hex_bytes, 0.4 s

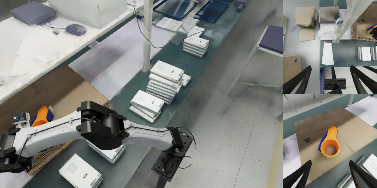R -390 628 310, -26 61 75, 95 4 30, 93. L -468 412 -116, -40 87 30, 58 -1 81, 94. Camera 834, 1 77 63, 100 -1 0

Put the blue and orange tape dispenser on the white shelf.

83276F7FE7A7843861001800800800800800800000
